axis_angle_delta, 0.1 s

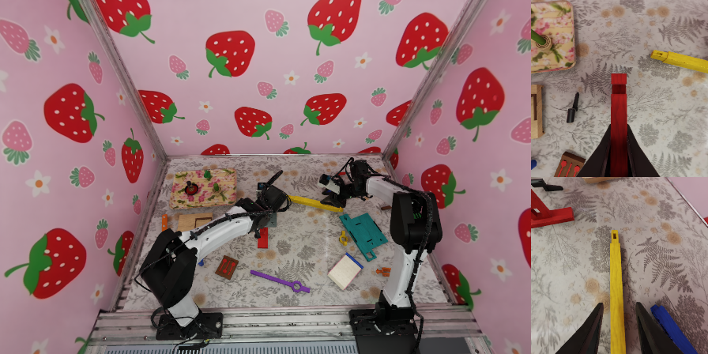R 444 -188 67, 25 64 -73, 94 -33 4, 44. L 324 73 131, 52 -4 -86, -5 -100 2, 16. Camera -107 71 893, 63 -1 -78, -2 -100 0

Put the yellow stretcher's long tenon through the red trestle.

right position: -0.1 1.1 -1.1; rotation: 0.60 0.23 0.77 3.2; gripper: 4.4
left position: -0.1 0.0 -0.2; rotation: 0.39 0.92 0.03 1.0; gripper: 0.0
